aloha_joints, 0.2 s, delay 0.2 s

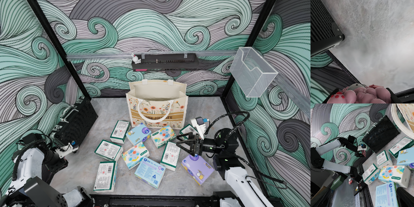R joints 4 55 24 28 -77 44, 209 -128 266, 17 99 0, 68 -12 -72, 93. L joints 45 69 49 -55 1 87, 172 468 106, 19 15 -97, -65 -72 -24, 61. Camera -65 -48 802, 68 4 -73, 2 -100 -4
[0.794, 1.212, 0.849, -0.966, 0.018, 1.519, 0.65, 0.063, 0.957, 0.417, 0.490, -1.345, 0.770, 0.99]

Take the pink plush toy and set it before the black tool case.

[0.834, 1.290, 0.732, -0.823, -0.007, 1.566, 0.22, 0.063, 0.957, 0.417, 0.490, -1.345, 0.770, 1.00]
